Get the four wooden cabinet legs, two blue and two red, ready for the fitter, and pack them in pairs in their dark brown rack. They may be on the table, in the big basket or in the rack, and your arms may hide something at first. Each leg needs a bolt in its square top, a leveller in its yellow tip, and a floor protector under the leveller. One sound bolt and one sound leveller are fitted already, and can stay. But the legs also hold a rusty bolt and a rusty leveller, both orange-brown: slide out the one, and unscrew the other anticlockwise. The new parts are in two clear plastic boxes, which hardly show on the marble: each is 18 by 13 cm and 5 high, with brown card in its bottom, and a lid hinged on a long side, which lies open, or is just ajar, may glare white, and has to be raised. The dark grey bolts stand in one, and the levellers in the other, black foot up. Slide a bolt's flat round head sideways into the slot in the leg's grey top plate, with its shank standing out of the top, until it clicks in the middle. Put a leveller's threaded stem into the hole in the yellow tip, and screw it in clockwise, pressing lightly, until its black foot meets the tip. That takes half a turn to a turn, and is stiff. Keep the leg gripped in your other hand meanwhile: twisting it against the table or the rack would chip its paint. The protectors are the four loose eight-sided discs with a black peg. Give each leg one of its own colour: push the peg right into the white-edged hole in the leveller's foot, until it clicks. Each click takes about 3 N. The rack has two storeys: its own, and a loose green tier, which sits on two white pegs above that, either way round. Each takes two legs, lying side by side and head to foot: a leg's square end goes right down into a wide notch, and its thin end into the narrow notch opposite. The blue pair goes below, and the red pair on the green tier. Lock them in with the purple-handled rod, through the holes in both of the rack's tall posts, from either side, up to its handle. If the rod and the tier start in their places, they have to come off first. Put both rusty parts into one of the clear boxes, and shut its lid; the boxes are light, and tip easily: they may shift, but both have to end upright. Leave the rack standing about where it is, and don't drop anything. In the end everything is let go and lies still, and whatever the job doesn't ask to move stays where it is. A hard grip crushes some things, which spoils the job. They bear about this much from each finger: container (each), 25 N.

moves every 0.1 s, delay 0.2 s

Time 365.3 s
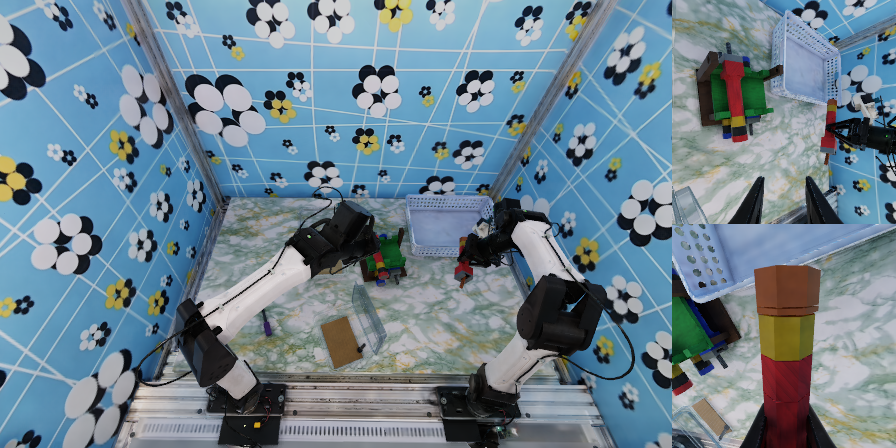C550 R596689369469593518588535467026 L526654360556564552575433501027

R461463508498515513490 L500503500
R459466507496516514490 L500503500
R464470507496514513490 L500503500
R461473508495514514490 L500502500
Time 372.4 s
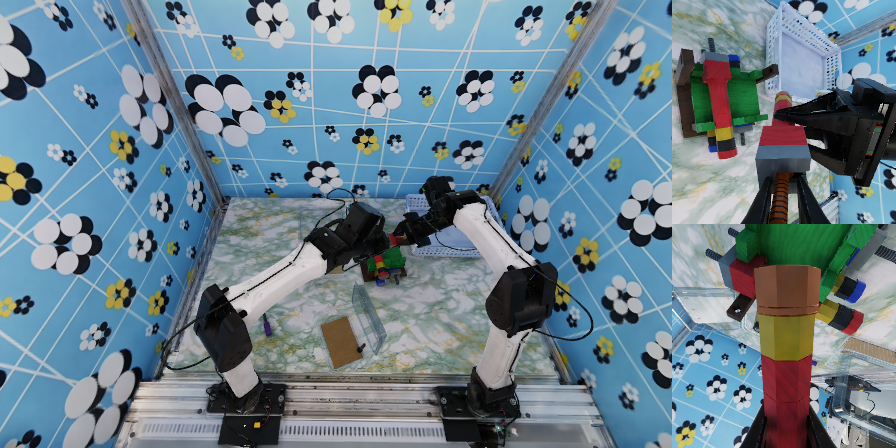C550 R543675376434575507534538414026 L534662366558564550574433500014

L499500499500500500495
L499500499500500500495
L499500499500500500495
L499500499500500500495
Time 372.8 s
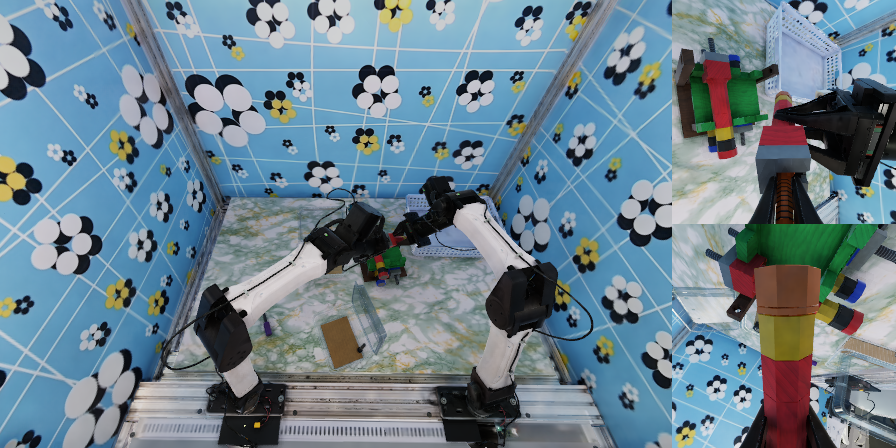C550 R543675376434575507534538414026 L534662366558564550574433500009

L499500499500500500509
hold
hold
hold
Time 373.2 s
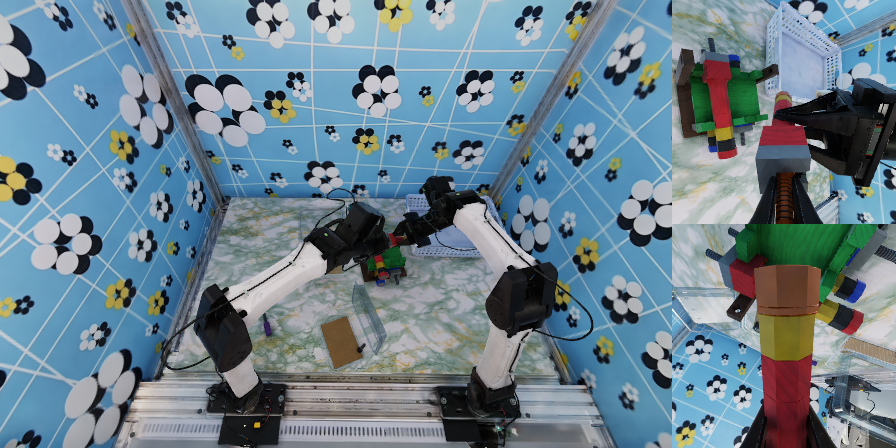C550 R543675376434575507534538414026 L534662366558564550574433500009

L500499499
L500498499
L502495499
L503493499
L503492500501500500500
L504490500
L506489500501501499500
R501502501 L507488501
